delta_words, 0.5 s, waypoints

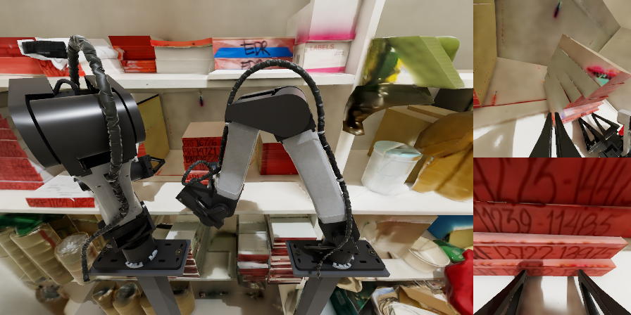R -59 404 495, 5 28 96, 100 -6 -3, 74. L -258 306 508, 45 22 86, 84 -43 -33, 6. Camera 430, 0 49 87, 100 0 0

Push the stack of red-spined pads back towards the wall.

R right 4 down 1 away 5 tipaway 0 open 1 L right 0 tipaway 0 open 1
